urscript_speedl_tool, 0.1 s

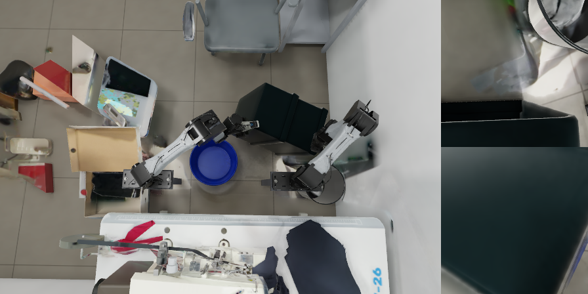R 161 1207 314, 78 56 28, 19 21 -96, 43. L 540 1285 211, 22 97 -9, -34 -1 -94, 0. Camera 1705, 0 99 16, 100 0 0

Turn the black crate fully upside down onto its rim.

speedl(in_tool([0.032, 0.018, 0.016, 0.04, -0.03, 0.03]), a=5) # right
rq_move(139) # right
speedl(in_tool([0.036, 0.000, 0.017, 0.04, 0.04, 0.02]), a=5) # left
rq_move(255) # left
